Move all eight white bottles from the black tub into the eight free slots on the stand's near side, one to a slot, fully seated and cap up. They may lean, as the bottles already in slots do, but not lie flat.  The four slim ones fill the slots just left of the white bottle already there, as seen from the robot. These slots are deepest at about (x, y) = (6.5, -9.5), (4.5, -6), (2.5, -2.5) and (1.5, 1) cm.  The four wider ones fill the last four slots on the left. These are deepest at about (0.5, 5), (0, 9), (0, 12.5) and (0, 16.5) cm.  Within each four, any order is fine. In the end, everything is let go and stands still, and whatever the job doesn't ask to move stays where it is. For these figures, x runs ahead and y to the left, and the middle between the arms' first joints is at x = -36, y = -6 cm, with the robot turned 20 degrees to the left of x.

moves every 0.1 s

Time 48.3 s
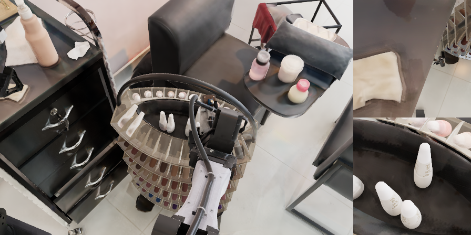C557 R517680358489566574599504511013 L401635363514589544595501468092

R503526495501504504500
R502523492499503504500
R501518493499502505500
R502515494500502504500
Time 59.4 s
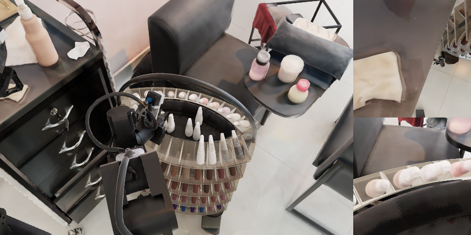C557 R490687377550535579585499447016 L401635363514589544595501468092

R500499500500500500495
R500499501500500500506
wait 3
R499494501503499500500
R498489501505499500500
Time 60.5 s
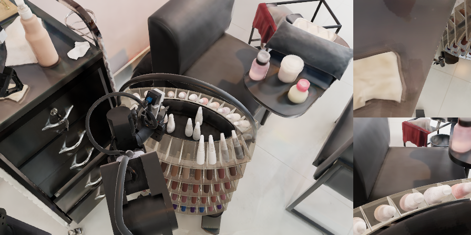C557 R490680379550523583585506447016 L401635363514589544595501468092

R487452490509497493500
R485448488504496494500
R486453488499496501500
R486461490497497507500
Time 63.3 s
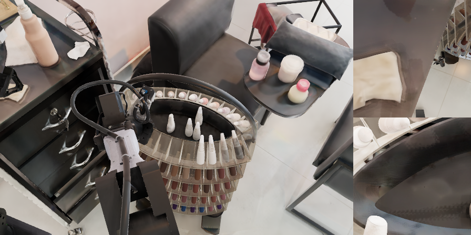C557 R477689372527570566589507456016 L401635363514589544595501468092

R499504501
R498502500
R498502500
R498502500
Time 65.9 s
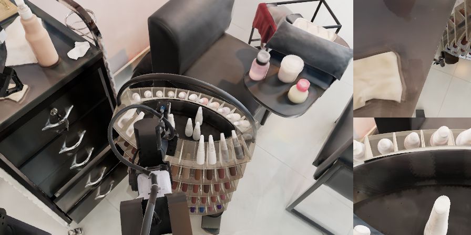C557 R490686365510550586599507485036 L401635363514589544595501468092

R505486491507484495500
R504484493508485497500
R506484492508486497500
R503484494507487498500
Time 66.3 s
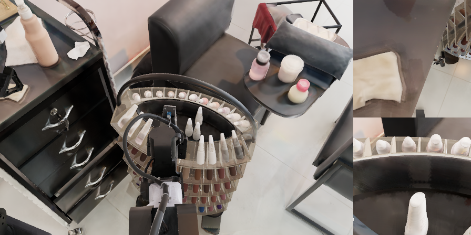C557 R494684362503545590600504495036 L401635363514589544595501468092

R500485495507488498500
R499485495507490498500
R500486495506491499500
R501486495506491499500
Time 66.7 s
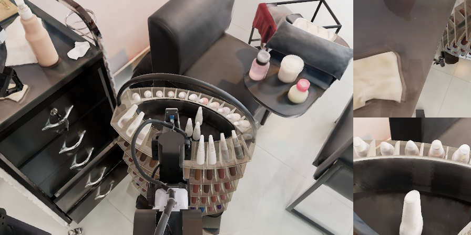C557 R496683361498541591600501502036 L401635363514589544595501468092

R502485496506491499500
R500486497505493499500
R497487498505494500500
R495487499504495501500
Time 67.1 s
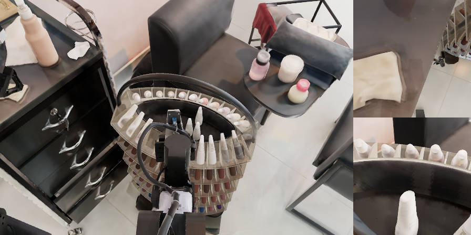C557 R497682360494538592600500506036 L401635363514589544595501468092

R497488499503496501500
R497488499503497501500
R498488499503497501500
R498492499502498501500
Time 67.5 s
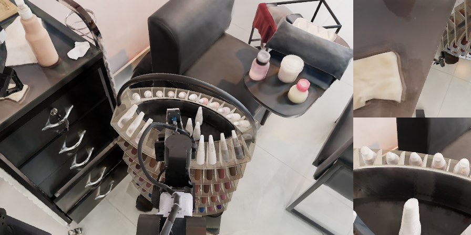C557 R496680360492536593600500508036 L401635363514589544595501468092

R498497499
hold
hold
hold
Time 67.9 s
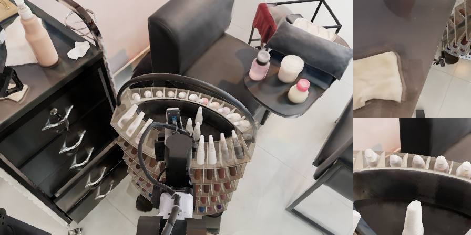C557 R496679360491536593600500509036 L401635363514589544595501468092

hold
R500504506
R500506512
R500511520
R499512528
R499505524
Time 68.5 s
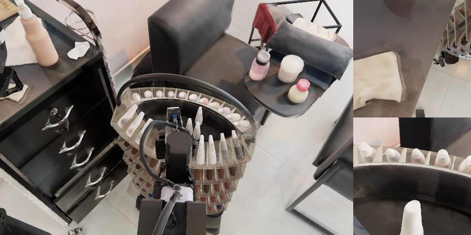C557 R496684364491538592600501509036 L401635363514589544595501468092

R499503523
R500503523
R500504523
R499504521
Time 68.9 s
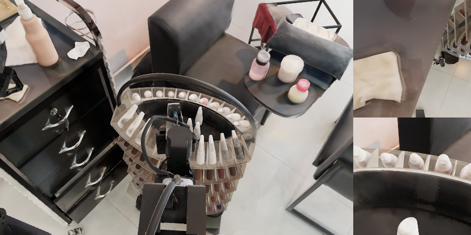C557 R496686368491537592600501509036 L401635363514589544595501468092

R499502519
R498501518
R498502516
R498502516
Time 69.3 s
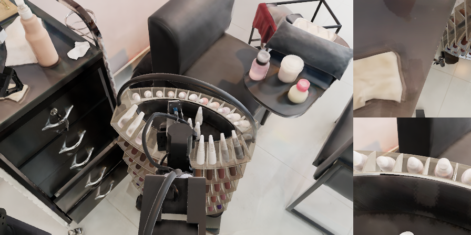C557 R496687371491537592600501509036 L401635363514589544595501468092

R497502517
R497501516
R497500513
R497500511
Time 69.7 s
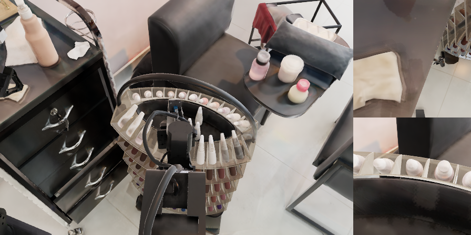C557 R496688373491537592600501509036 L401635363514589544595501468092

R496499510
R497499510
R497499510
R496499510
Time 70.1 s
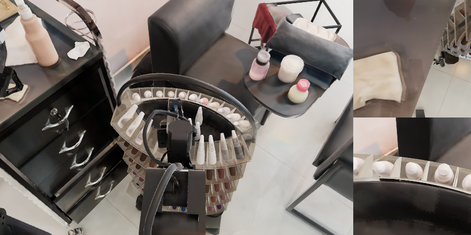C557 R496688374491537593600501509036 L401635363514589544595501468092

R497499507
R498500504
hold
hold
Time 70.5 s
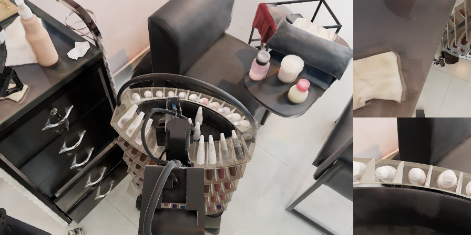C557 R496688375491536593600500509036 L401635363514589544595501468092

hold
R500500500500500500495
R500500500500500500495
R500500500500500500492
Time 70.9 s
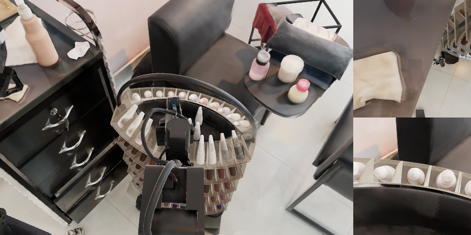C557 R496688375492536593600500509030 L401635363514589544595501468092

R500500500500500500492
R500500500500500500492
R500500500500500500492
R500500500500500500492
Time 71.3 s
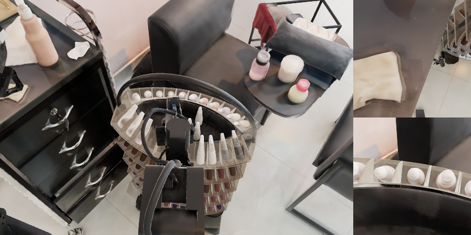C557 R496688375492536593600500509018 L401635363514589544595501468092

R500500500500500500492
R500499500500500500493
R500499500500500500495
R500499500500500500495
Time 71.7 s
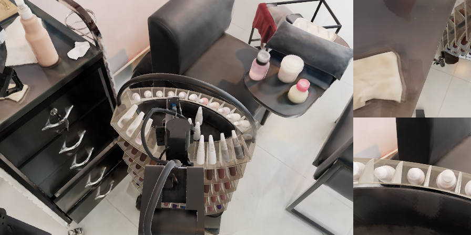C557 R496688375492536593600500509016 L401635363514589544595501468092

R500500500500500500506
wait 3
R500495500503502501500
R499490500506503501500
R498484499508506503500
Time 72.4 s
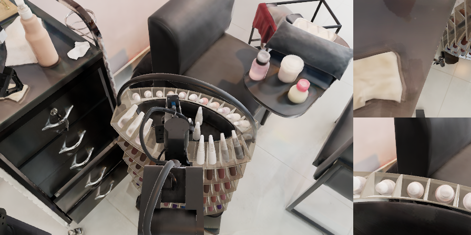C557 R495684377493530595600500508016 L401635363514589544595501468092

R497484495507508505500
R497480491508511509500
R498473488509513512500
R498467487507514516500
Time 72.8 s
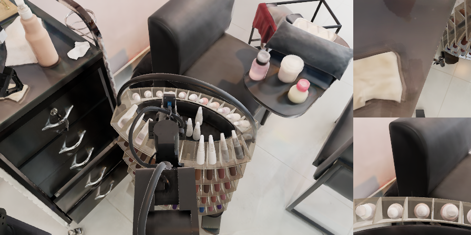C557 R492678377499521598600508499016 L401635363514589544595501468092

R499464486505515519500
R500473484497513520500
R500481484491511520500
R500482487489509518500
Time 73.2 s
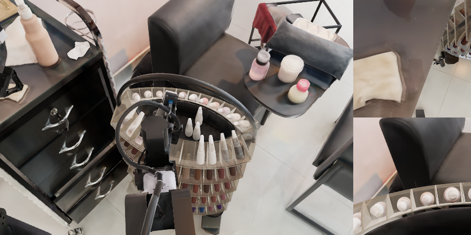C557 R490674372506532594596524486016 L401635363514589544595501468092

R497477491490508516500
R495480492489507513500
R494485492488506511500
R494491493486506508500
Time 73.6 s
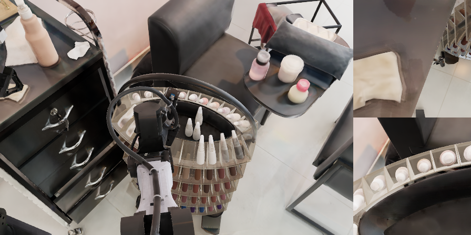C557 R488674368507553584592530473016 L401635363514589544595501468092

R495494493485505505500
R495497494485506503500
R495504494484506501500
R494515495483508499500
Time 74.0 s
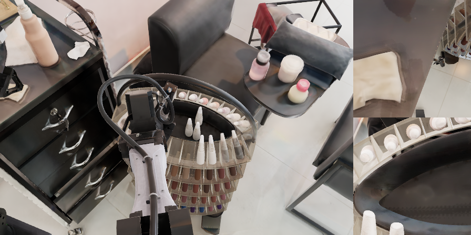C557 R486675365509571570589525463016 L401635363514589544595501468092

R495522495482509497500
R498523498486512492500
R501521502490514488500
R504513502495512490500
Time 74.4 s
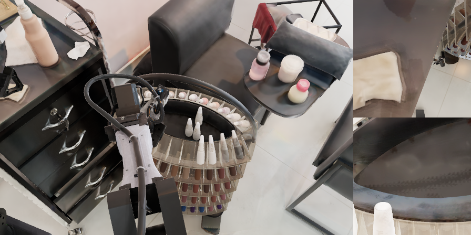C557 R482684364520581554587510452016 L401635363514589544595501468092

R509511503498512488500
R511508503499512487500
R510509504498510486500
R509510503498508488500
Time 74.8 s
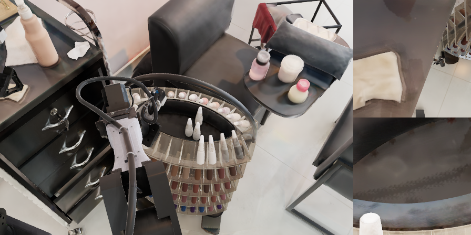C557 R483688366534580549583499444016 L401635363514589544595501468092

R509507503500507490500
R509505503500506491500
R508504501500505493500
R507504502500503494500
